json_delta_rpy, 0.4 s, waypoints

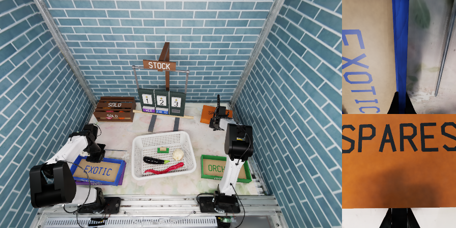R 493 -382 32, 51 -14 -85, -27 -96 0, 18. L 223 341 79, 2 -1 -100, 99 -13 2, 6. Camera -126 -51 893, 64 -1 -76, -1 -100 1

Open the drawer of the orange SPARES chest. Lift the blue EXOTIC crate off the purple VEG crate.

{"right": {"position": {"x": -51.1, "y": 15.2, "z": -1.0}, "rotation": {"roll": 0.1, "pitch": 0.2, "yaw": 0.0}, "grip": 0.00}, "left": {"position": {"x": -0.5, "y": 0.6, "z": 33.1}, "rotation": {"roll": 0.0, "pitch": -0.1, "yaw": 0.0}, "grip": 0.00}}
